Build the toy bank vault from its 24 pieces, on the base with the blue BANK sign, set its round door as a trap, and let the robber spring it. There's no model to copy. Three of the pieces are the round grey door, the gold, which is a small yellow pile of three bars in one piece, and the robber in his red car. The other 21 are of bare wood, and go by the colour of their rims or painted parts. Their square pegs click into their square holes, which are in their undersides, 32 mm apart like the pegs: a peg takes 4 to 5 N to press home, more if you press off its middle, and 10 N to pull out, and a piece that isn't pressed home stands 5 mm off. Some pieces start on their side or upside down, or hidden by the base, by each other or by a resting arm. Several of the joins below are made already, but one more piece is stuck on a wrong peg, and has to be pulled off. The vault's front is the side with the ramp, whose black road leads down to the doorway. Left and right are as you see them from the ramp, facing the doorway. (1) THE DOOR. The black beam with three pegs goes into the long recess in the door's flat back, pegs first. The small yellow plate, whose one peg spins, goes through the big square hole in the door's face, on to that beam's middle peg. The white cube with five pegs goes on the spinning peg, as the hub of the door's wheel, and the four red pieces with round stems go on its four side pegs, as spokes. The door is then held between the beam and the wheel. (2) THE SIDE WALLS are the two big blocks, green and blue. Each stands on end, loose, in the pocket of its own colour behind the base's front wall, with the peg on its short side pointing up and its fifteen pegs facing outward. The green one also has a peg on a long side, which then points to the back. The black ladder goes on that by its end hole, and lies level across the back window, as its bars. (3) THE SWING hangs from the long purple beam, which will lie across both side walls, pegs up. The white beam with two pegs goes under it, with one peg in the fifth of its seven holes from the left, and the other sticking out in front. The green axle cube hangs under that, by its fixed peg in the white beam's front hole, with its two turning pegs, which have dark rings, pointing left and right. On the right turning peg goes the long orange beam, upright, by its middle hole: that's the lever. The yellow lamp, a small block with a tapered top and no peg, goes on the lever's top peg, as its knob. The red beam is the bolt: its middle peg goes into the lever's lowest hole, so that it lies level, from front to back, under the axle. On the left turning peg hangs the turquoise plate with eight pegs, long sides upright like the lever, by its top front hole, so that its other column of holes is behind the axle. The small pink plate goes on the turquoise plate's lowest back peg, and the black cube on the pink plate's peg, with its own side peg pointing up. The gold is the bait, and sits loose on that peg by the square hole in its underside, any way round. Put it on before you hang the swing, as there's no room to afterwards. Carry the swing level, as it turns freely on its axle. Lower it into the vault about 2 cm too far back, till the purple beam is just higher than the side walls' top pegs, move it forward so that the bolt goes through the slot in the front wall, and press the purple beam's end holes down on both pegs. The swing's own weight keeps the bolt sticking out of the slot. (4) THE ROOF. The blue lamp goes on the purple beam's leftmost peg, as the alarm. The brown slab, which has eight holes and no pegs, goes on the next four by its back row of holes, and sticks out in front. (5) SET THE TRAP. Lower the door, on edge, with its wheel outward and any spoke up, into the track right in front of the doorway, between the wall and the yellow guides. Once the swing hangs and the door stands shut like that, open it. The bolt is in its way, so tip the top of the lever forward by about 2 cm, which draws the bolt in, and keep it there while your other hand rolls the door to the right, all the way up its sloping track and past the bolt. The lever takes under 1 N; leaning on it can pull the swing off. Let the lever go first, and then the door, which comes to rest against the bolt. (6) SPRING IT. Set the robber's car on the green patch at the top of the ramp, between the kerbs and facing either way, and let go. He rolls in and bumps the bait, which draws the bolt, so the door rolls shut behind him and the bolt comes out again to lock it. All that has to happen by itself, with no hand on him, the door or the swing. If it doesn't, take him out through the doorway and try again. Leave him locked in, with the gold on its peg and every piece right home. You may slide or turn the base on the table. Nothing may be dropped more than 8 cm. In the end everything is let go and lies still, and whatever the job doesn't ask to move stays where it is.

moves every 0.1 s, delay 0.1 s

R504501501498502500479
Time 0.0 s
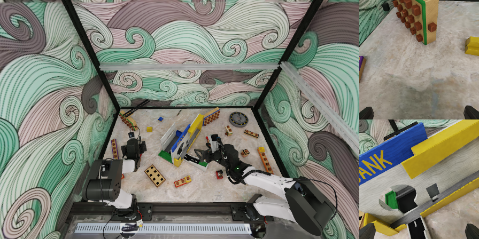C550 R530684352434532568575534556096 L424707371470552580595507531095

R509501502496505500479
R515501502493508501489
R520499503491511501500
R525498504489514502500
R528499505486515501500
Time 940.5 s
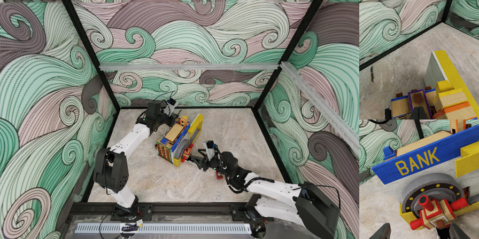C550 R520680340424527559564525572063 L498660391568545558568489428000

R496511507512492479500 L504507498
R497510507512492480500 L504507498
R498510507511493482500 L503507498
R498508507510494484500 L502505498
R498503506507496489500 L502501499
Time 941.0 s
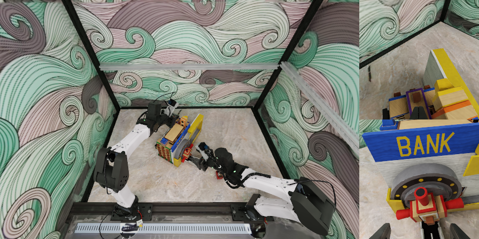C550 R519684341426538555561502579063 L498662390569545556567488427000

R498502506507496490500
R498501506507497491500
R498502506506497491500
R498502507506498491500
R498500507506498492500
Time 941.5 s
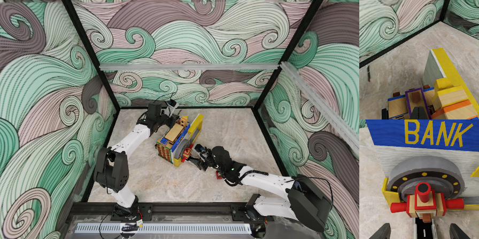C550 R519687342428545553555489583063 L498662390570545556567488427000

R499500507506498493500
R499498506504499495500
R499497506503500497500
R499495506
R499495506
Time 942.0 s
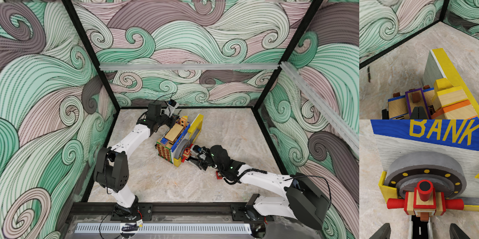C550 R519688342430548553551482584063 L498662390570545556567489426000

R499495505
R499495506
R499495506
R498494506
R498494506
R498494506
R498494506
R498494506
R499494506
R499493506502502501500
R498493506502502501500
R498493505
R498493505
R498493505
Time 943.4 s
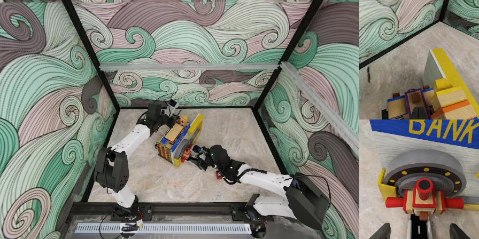C550 R519689343431549553551481584063 L499662390570545556566489426000

R498493505
R498493505
R498493505
R498493505
R498493505
R498494504
R499496503
R499498502
hold
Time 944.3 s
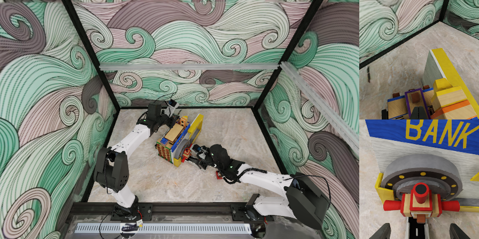C550 R519688344431548554552481583063 L499662390570545556566489426000

hold
R496501504
R492502506
R490503509
R488501510502500502500
R486500510503500503500
R486499509503500503500
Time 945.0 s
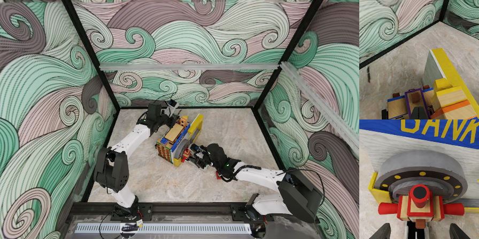C550 R516691346432550554552481583063 L499662390570545556566489426000

R487498508503500503500
R490495506503500503500
R491495506503500503500
R491496505502500503500
R491498505502499503500
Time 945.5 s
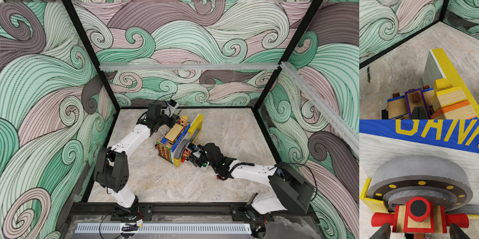C550 R513692349432549554552480583063 L499662390570545556566489426000

R492498504502499503500
R492498504
R493497504
R493497503
R495497502
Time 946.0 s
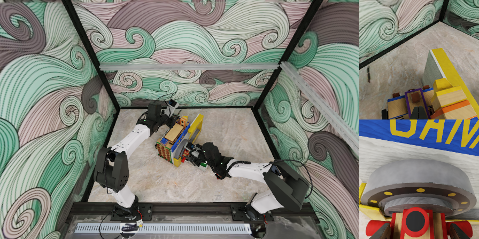C550 R512693350432548555552480583063 L499662390570545556566489426000

R496497501
R497497500
R497497500
R497497500
R497497500
R497497500
R497497500
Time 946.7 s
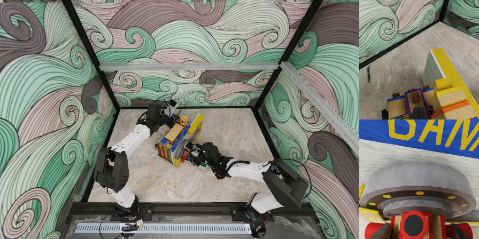C550 R511693351431547555552480583063 L499662390570545556566489426000

R498498499
hold
R499499499500500500460
R499500499499500500460
R499500500499500500460
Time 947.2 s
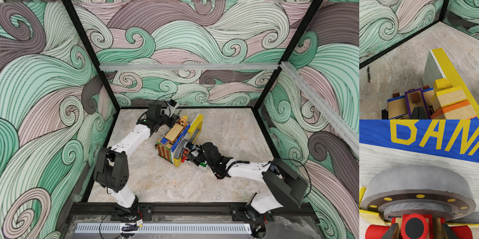C550 R511693351431547555552479583038 L499662390570545556566489426000

R500500500499501500470
R500500500499501500470
R500500500499501500470
hold
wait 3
L501501499
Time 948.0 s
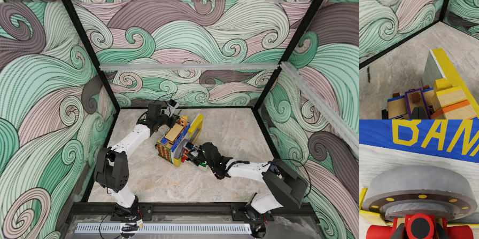C550 R510693350431547555552480583031 L499662390570545556566489426000

L502502498
L504503497
L504504497
L505503496
L506501496
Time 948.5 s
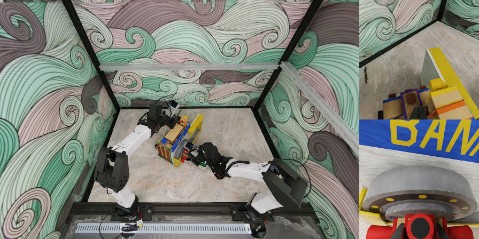C550 R510693351431547555553480583031 L500663389571545555565489425000

L506500496
L506499496
L504498496
L504497496
L502496497
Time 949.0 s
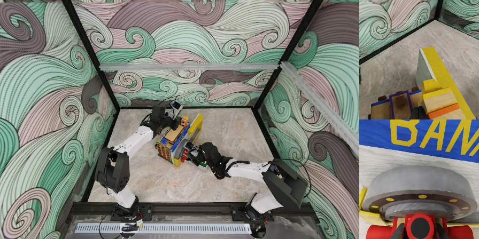C550 R510693351431547555553480583031 L504664387571545554565488425000

L503495496
L503495496
L503495496
L501494497
L498493498
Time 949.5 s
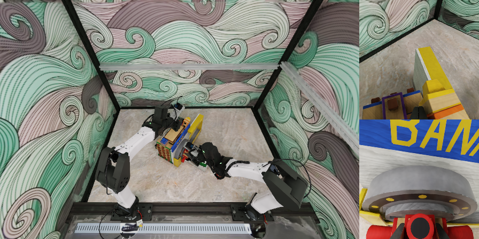C550 R510693350431547555553480583031 L506665386571546554565488425000

L497494498
L497494498
L498493498
L498493498
L497493497
L498493497
L498493497
L497493498
L497493498
L498493497
L498493497
L498493497
L498493497
L497493497
L498493498
L499494499
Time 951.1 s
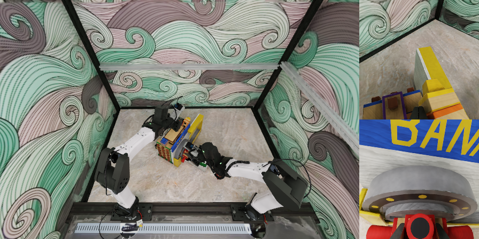C550 R510693350431547555553480583031 L506664386570545555566489426000

L499497500
L499497500
L499497500
L499497500
L499497500
L499497500
L499497500
L500497499
L500498499
hold
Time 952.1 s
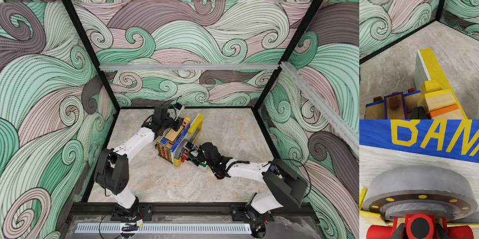C550 R510693350431547555553480583031 L506663386570545556567489426000

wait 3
R502500503
R503501506
R507500511
R509500515
R512499522
R513498525
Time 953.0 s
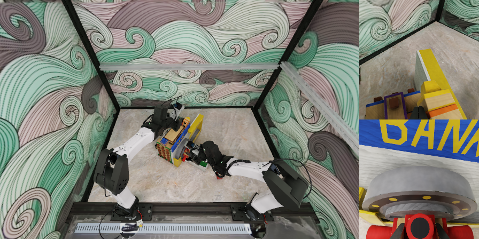C550 R512692352430547554552481583031 L506663386570545556566489426000

R514498528
R515498528
R516498529
R516498530
R516498530501497500490
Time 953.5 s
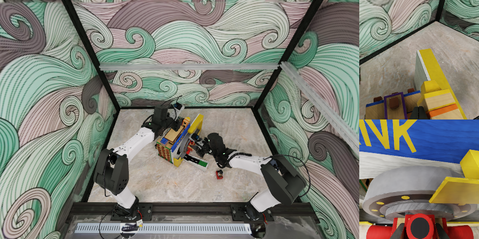C550 R520691365432547556554481582031 L506663386570545556566489426000

R516498530501497500490
R515499528501497500490
R514499526501497500490
R508500517501497500490
R507501515501497500490
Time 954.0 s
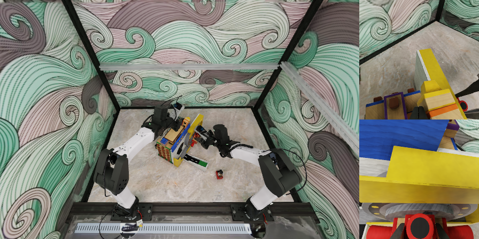C550 R527689376432547556555481582031 L506663386570545556566489426000

R506501514500497500490
R506501515500497500490
R507501516
R506501514
R505501512
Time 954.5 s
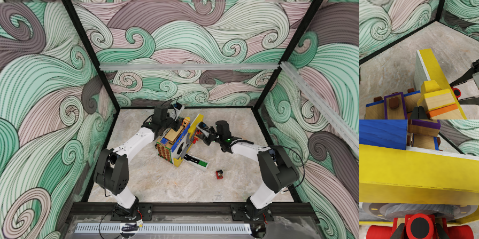C550 R529689380431547555553481583031 L506663386570545556566489426000

R504501511
R503502509
R503502509
R504502510
R503502510
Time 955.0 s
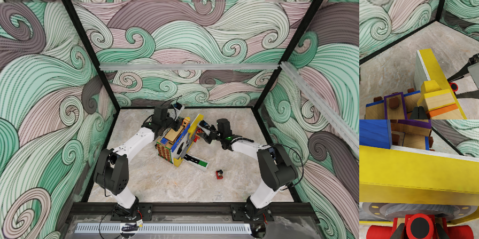C550 R530689383431548555553481583031 L506663386570545556566489426000

R502502508
R501502506
R500502505
R500502504
R500502505
R500502504
R500503504
R500502505
R500503504
R500502505
R500502505
R500502504
R500502504
R500502504 L497500502
R500503504 L494500504
R500502505 L491500505
R500502504 L489500506
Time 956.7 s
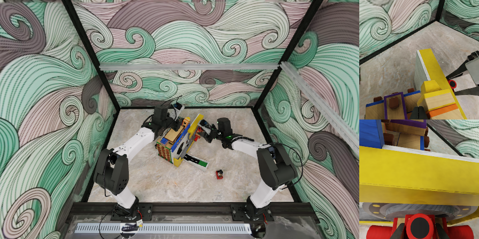C550 R531689384431548554553481583031 L506663386570545556566489426000

R500502504 L488500507
R500502504 L487500508
R500502504 L488500508
R500502504 L489500508
R500503504 L491500508
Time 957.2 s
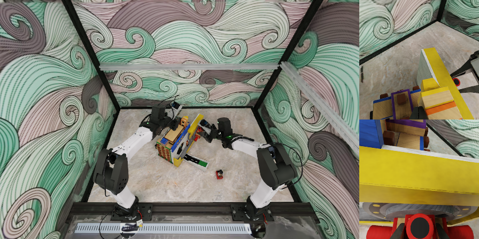C550 R531688384430547554552482583031 L503663387570544556567488426000

R500502503 L491499509
R499502503 L490499510
R499502503 L491499510
R499502502 L492499510
R500502503 L494498509
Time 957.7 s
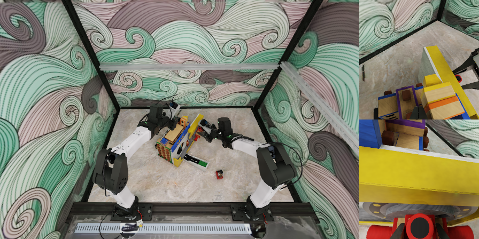C550 R531689384430547554552482584031 L500663387570545555566487426000

R500502503 L495498509
R500502503 L495498509
R500502503 L495498509
R500502503 L495498510
R500502503 L496499509
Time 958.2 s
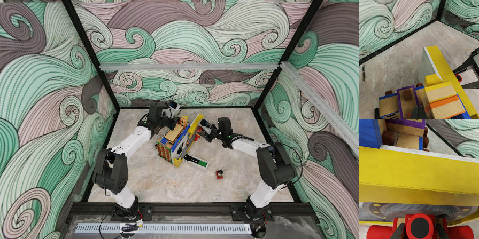C550 R531689384430547554552482584031 L500663388571544555566488426000

R500502503 L497501507
R500502503 L497502506
R500502503 L497502506
R500502503 L498502505
R501502503 L499501504
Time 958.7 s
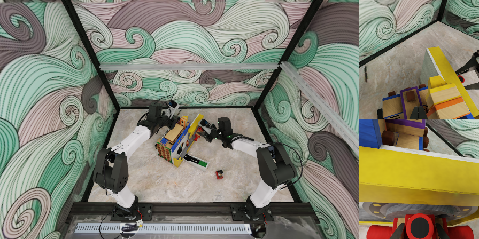C550 R531689384430547554552482584031 L500663388570544555566488426000

R501502503 L499500504
R501502503 L499500504
R500502503 L499501504
R500502503 L499501504
R500502503 L499501504
R500502503 L499501504
R500502503 L499501504
R501502503 L499501504
R501502503 L498500503
R501502503 L498500502
R500502503
R500502503
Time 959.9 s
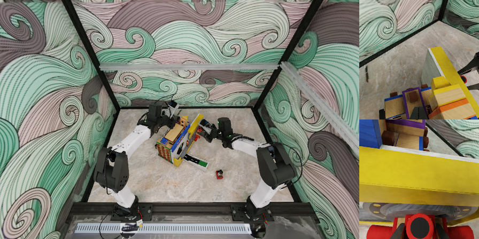C550 R531689385430547553552482584031 L499663389570545556566488426000

R500502502
R499502501
R498501499
R498501497
R497501495500500500490
R496500493
R495500492
R495500492
R495500492
R495500492
R496500492
R496500492
R496500492
R496500492
R496500492
R496500492
R496500492
R496500492
R496500492
R496500492
R496500492500500500524
R496500492500500500524
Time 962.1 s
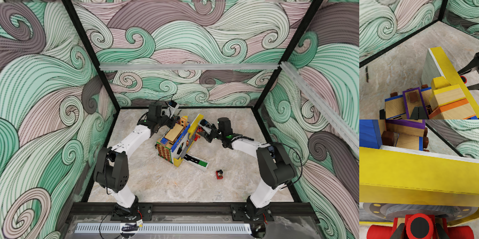C550 R531689385430547554552482583031 L499663389570545556566489426000

R496500492500500500521
R498502491
R500503491
R501503492
R501503492
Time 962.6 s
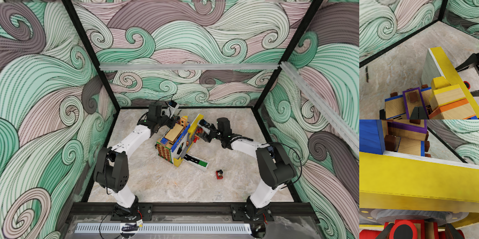C550 R530688385430546555552480583053 L499663389570545556566489426000

R500503492
R500503492
R501503492
R500502491
R500502492
R500502492
R501502491
R501502492
R501503492
R500503491
R501503491
R501502492
R506499489 L500494501
R511495487 L499488502
R517490483499500500500 L498479503
R521484480 L497475502
R527477474 L496475500
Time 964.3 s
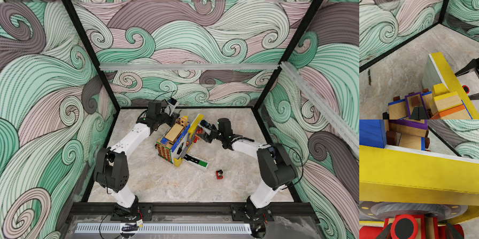C550 R532688383431546555552480583053 L499658391570543556566489426000

R529474470498500501500 L496478498
R523482465491503501522 L496482496
R514491462484506501522 L497484496497500501500
R507504461477509501512 L498493496497500501500
R504512462472513500500 L499501496497500501500
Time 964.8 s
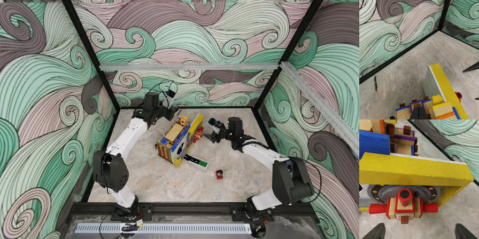C550 R542678377434547558558483580075 L498645391570542557566490426000

R503514464471516499500 L499507497497501501500
R503511466472519498500 L499506498
R505506468475521498500 L500504498
R507504468476522497500 L500503499
R510504466477524497500 L501502499
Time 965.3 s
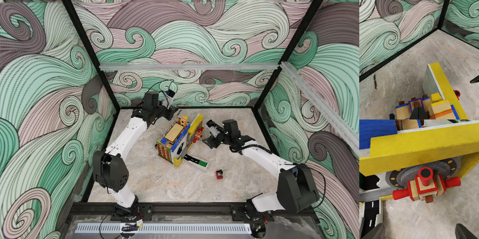C550 R540682368445564553570501571075 L497646391570544556566489426000

R512504464478525496500 L501502499
R514505457480526495500 L501502499
R516504453481527494500 L500502499
R519505448483526493500
R522505447485526493500
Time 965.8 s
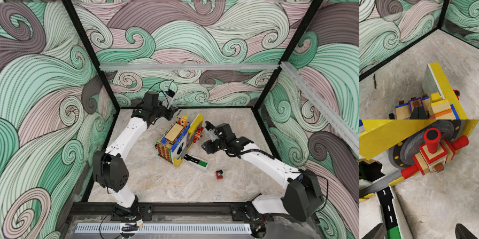C550 R541684356462578549586510550075 L497646391570544556566489426000

R523505454488523493500
R525509453491521493500
R528514451492519493500 L500502499
R529516449493518493500 L500502499
R531518450494517494500
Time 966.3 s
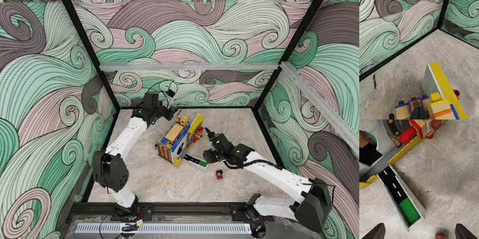C550 R543685340477585548595508531075 L497646391570544556566489426000

R532519452496516494500
R532520457496514494500
R534521460498513494500
R535522464500513495500
R533519471500511495500
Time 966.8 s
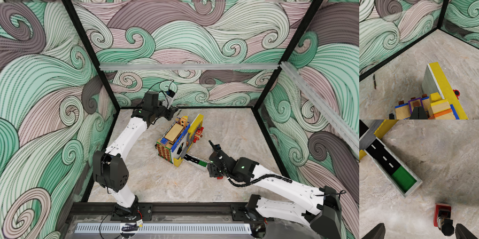C550 R549692322486587548598505520075 L497646391570544556566489426000

R532519478501510496500
R530518484501510496500
R528520484501508496500
R523514488501507496500
R520513494501506496500
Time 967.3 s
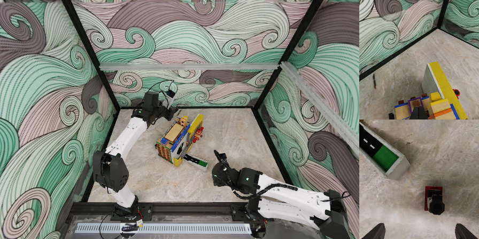C550 R555697317490586549599504514075 L497647391570544556566489426000

R518513499501505496500
R516514500501504496500
R514512501501503497500
R512511502501503497500
R512511502501502497500
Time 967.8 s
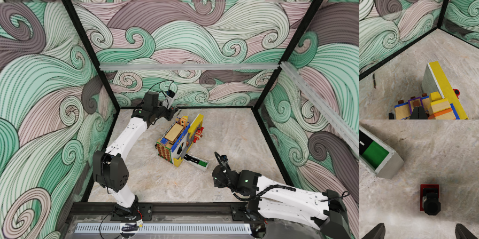C550 R556701317491586550599504511075 L497647391570544556566489426000

R511512502501501497500
R511511501500501497500
R511508499500501497500
R510506497500501497500
R511506496500501497500
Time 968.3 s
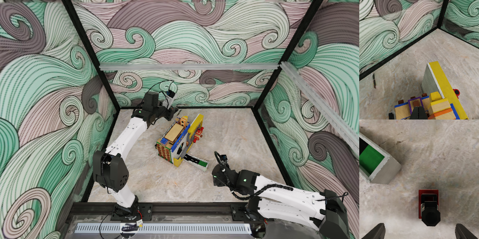C550 R556702318492586551599504510075 L497647391570544556566489426000

R512507496499501496500
R513507496499501496500
R512506495499501496500
R513506495499501496500
R512506495499501496500
R512506495499501496500
R513506495499501496500
R513506495499501496500
R512506495499501496500
R512506495499501497500
R512505495499501497500
R512505495499501497500
R512505495499501496500
R512506495499501496500
R512505495499501497500
R513505495499501497500
R512505495499501497500
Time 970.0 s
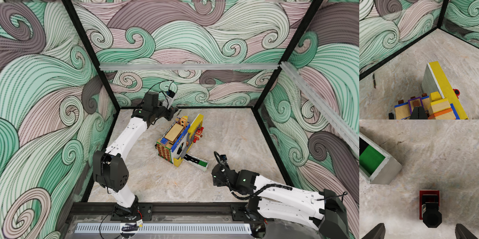C550 R556703319492586551599504510075 L497647391570544556566489426000

R512505495499501497500
R512505495499501497500
R512505495499501497500
R512505495499501497500
R511505495499501497500
R509504496499501497500
R507502498
R505501499
